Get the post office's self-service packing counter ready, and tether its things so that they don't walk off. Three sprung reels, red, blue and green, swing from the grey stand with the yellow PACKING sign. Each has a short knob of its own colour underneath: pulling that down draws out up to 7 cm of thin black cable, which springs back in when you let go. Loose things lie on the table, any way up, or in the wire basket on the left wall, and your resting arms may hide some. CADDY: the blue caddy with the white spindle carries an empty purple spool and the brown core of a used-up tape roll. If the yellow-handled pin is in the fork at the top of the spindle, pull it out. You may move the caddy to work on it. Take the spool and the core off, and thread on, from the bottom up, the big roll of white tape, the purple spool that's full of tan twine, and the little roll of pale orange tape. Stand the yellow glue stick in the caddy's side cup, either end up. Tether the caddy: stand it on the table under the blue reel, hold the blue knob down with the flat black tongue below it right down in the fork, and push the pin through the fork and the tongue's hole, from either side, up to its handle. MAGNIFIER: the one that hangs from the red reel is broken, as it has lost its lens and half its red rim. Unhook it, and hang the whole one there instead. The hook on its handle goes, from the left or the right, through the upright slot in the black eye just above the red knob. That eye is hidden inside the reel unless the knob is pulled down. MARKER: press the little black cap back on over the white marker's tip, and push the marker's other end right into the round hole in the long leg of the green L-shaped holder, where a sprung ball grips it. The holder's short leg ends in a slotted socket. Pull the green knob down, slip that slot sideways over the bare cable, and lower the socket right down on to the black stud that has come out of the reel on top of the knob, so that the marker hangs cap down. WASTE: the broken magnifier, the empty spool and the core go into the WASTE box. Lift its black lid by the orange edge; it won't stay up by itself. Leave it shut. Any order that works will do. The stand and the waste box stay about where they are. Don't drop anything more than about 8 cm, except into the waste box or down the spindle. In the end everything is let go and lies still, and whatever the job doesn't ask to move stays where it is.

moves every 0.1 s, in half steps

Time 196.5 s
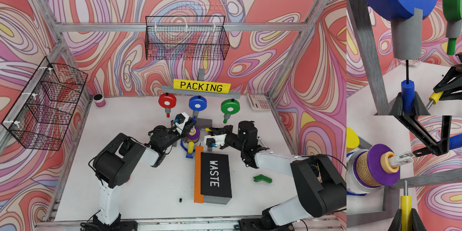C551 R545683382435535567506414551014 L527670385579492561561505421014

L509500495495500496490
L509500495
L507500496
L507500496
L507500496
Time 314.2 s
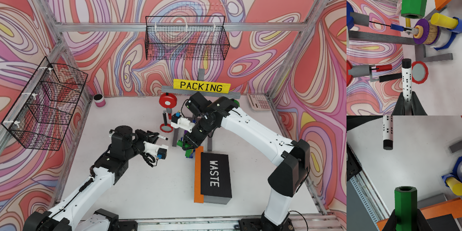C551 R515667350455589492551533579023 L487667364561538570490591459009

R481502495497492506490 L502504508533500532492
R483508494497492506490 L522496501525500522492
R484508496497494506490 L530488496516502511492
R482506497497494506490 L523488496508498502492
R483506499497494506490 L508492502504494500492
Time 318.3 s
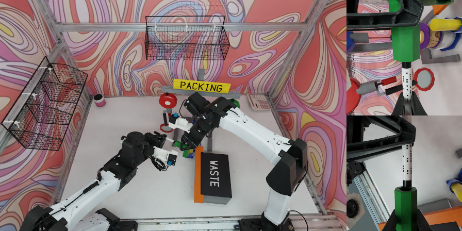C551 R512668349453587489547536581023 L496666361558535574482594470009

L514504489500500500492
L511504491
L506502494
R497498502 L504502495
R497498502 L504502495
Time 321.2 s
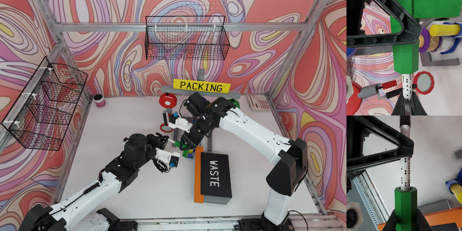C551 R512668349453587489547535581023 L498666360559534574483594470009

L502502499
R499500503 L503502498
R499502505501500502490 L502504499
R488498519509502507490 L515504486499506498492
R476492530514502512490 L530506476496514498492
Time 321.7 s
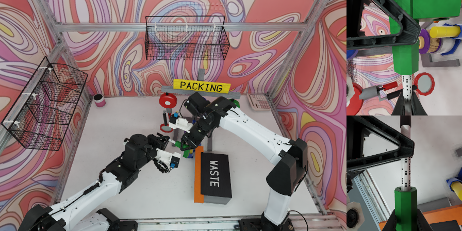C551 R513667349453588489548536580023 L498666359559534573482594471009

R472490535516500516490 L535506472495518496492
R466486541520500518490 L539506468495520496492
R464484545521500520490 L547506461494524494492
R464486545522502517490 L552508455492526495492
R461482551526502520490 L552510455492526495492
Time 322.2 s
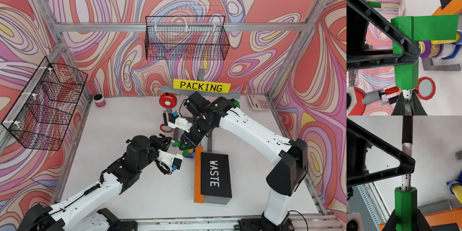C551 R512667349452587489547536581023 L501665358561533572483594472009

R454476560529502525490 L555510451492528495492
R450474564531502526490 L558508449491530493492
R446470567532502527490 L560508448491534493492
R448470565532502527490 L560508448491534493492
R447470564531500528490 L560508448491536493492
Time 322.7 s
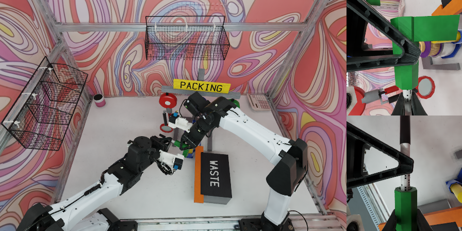C551 R512667349452587490547535581023 L501666358559533574483594471009

R447470564531500528490 L560508448491536493492
R447470564531500528490 L560508448491536493492
R447470564531502528490 L560508448491536493492
R447470564531502528490 L560508448491536493492
R447470564531502528490 L560508448491538493492
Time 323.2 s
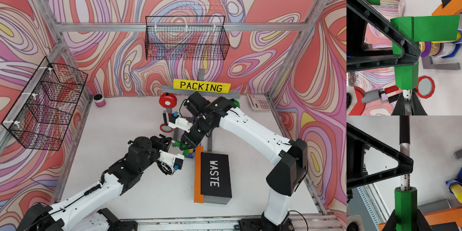C551 R512667349452587490547535581023 L501666358558533574483594471009

R445470565532500530490 L560508448491538493492
R447470564531500528490 L560508448491538493492
R447470564531500528490 L560508448491538493492
R467474538520500518490 L529512471493520500492
R488480512509500507490 L500518493493502504492
R490482511508500505490 L499518494493502504492
R492486510505500504490 L497516495493500504492
R494496506504500502490 L501512497495500503492
R497508502500500500490 L503508501498500501492
R498508504500500500522 L503508501
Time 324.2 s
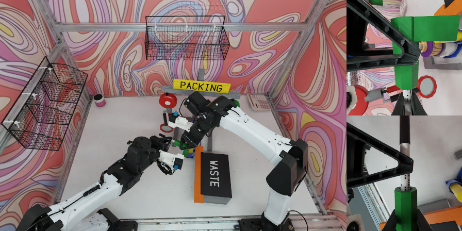C551 R512666349452587490547535581024 L501664357558532575484595472009

R498508504500500500522 L503508501
R498508504500500500519 L503508501
R498508504 L503506501
R498510504 L503504501
R498510504
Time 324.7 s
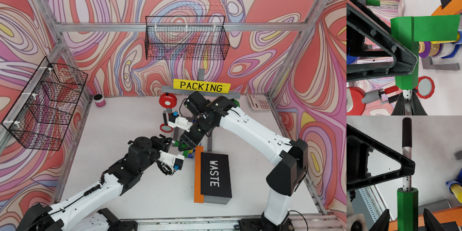C551 R512666349452587490547536581044 L501666357558533574483594471009

R518492503499498498500
R540478502497496495500
R545468506495500496500
R544462511495502496500
R534468506495502496500 L499496503
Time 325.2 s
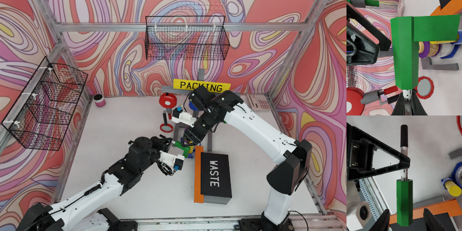C551 R515660351451587491547535581044 L501666357558534574483594471009

R525472499498500497500 L499496503
R518486494495498496500 L499496503
R516494495495500496500 L499496503
R513500499495500496500 L499496503
R512506500495500496500 L499496503
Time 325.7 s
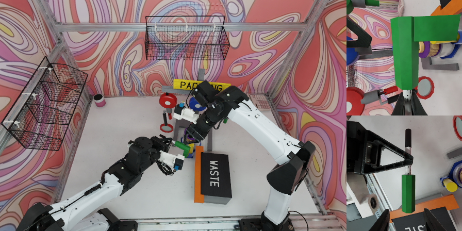C551 R516655351450586491546535582044 L501666357558534574483594471009

R511506503
R511506503
R509508504
R509508504
R509510504
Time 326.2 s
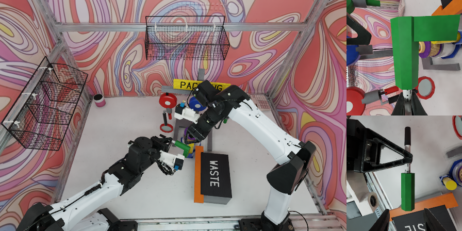C551 R517655351451587491547535581044 L501666357559533574483594471009

R504508502
R501508502
R500506500
hold
hold
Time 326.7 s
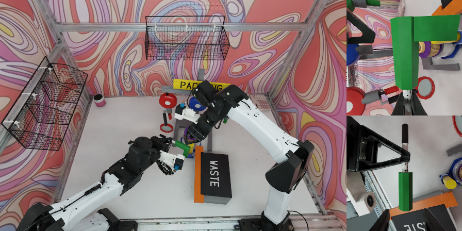C551 R518656351452587490547536581044 L501666357559533574483594471009

hold
R489488509497520515508 L527486482512532488492
R478478518494540529508 L554474466523564477492
R487474513487554538500 L551474468530576473492
R496458509489560544500 L539470472535578472492
R506452503490562546500 L525458487538572473492
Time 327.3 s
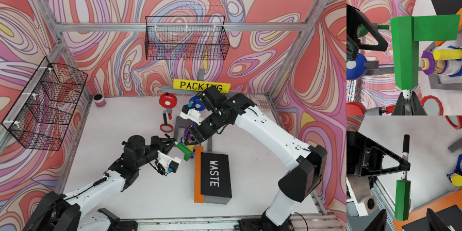C551 R519658350441580495560548564051 L505667357580520557489598482009

R508452502488564547500 L520448495540566474492
R509460499486560543500 L519462496533558478492
R511466498485558541500 L517468497528552481492
R505472501494552536500 L513474502522540487492
R502474503499546533500 L507484508517530490492
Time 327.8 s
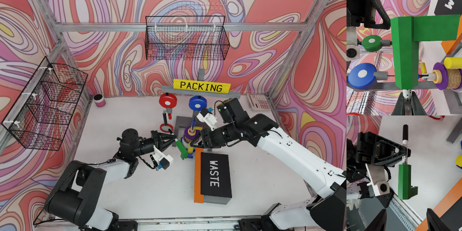C551 R523656346428569508567565537051 L506667361593505536497600494009

R485478502504530526500 L505484504512518493492
R472484503507518519500 L503486505507512496492
R466500509504510511500 L501484502503508498492
R472514516502508503500 L500488504
R484510521504508502500 L500494504
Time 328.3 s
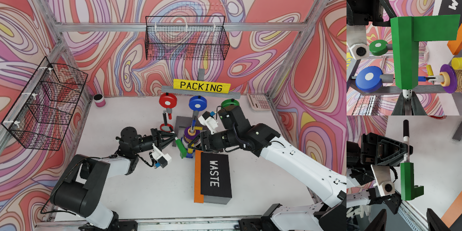C551 R521657344424564513564571527051 L506665361595500530500600500009

R488508519505506501500
R492500514508506502500 L502498503
R491496512508506502500 L500498504
R493498511508506502500 L500502504
R493498511508506502500 L499506503
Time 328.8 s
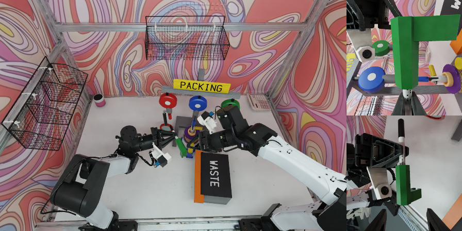C551 R520658345424564514565571527051 L506664362596499529500600501009

R494498510508504502500 L500508500
R497494506505502501500 L500508500
R499492505 L500506500
R498494501
R500494500
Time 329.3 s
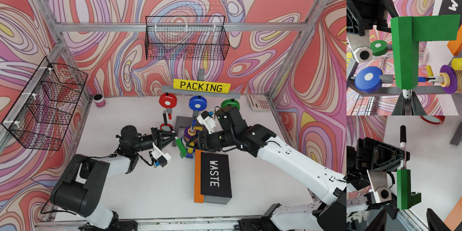C551 R519658347424563517565571527051 L506665362596501529500600499009

R499496498
R499496498
R499496498
R500496500
R500496500
R500496500
R500496500
R500496500
R500496500
R500496500
R500496500
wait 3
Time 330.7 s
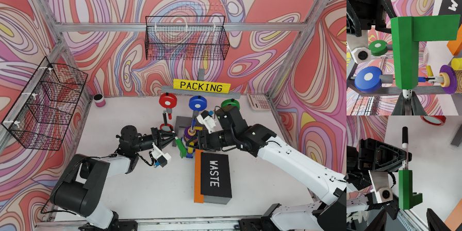C551 R519658347424563517565571528051 L506665362596501529500600499009

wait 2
R485504509502504508500
R466506520505508516500
R457520521502508515500
R456538517499508510500
R460546514498506504500
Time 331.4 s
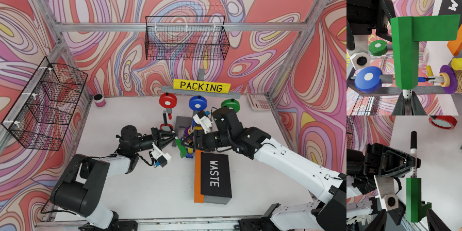C551 R514659348420558518560575528051 L506665362596501529500600499009

R464550514497506499500
R472542512
R480536509497504499500
R491530508
R495526508
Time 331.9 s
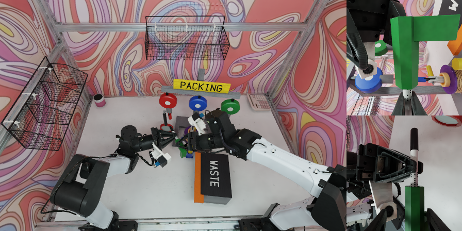C551 R510662349420557518560575528051 L506665362596500529500600499009

R497526506
R498526504
R498528504498504497460
R498528504498504497460
R497520502497502499467
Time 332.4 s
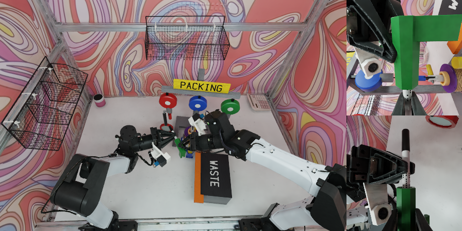C551 R510664350421558520562574526023 L506665362596500529500600499009

R494510497498500501478
R495508496497498499478
R495508496497498499478
R495506496 L503496498
R497504495 L503494498
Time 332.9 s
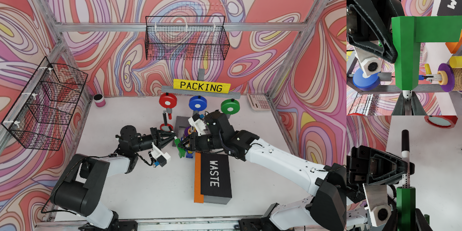C551 R510665350421558520562574525023 L506665362595501530500600497009

R497504495 L503494498
R497502495 L503494498
R497504495 L503494498
R497502495 L503494498
R497502495 L503494498
R497502495 L503494498
R497502495 L502494499504500500526
R497502495 L502494499504500500526
R497502495 L502494499504500500520
R505494501 L491498505
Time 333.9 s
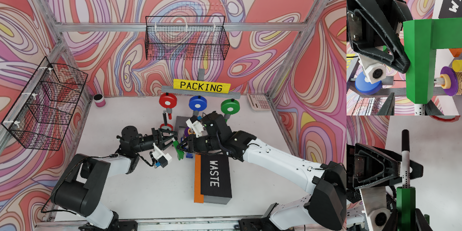C551 R508666349421559518562574525023 L507665361596500528500600499033

R508490505 L491502508
R508490505 L493500504
R506490503 L468506482498502501500
R505490501 L442510460496506500500
R505492501 L431508462496506500500
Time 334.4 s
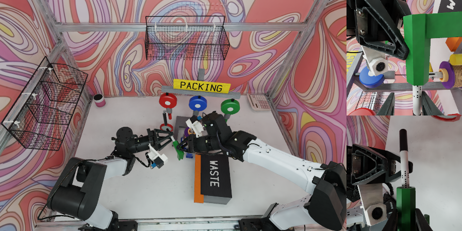C551 R508666348421559517561575526023 L501664360595500530500600500033

R505492501 L439504471498506501500
R504494502 L460504484498506501500
R504498502 L472512488494504501500
L487518487491506501500
L496520486489506502500
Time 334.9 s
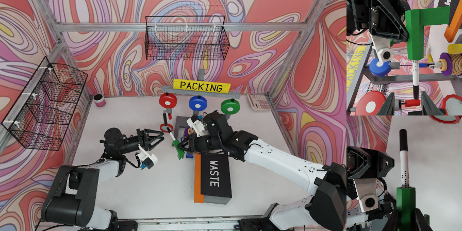C551 R509665349421558518561575526023 L493662360595499531500600504033

L499520487489506502500
L500520488489504502500
L501520490489504502500
L501520490489502502500
L499518491491502501500
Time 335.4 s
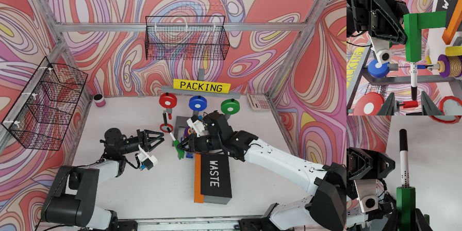C551 R509665349421558518561575526023 L493663358596500530500600502033

L499514494493502500500
L501506497
hold
hold
hold
L509494523504498500500
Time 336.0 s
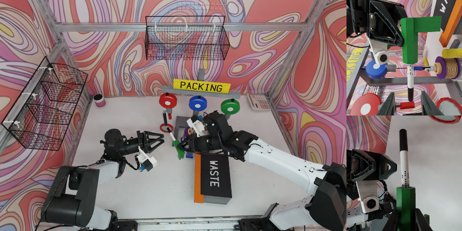C551 R509665349421558518561575526023 L493664358596500529500600500033

L518486545511496498500
L520486558511496498500
L519482561513496499500
L518484559511494498500
L518488559509492499500
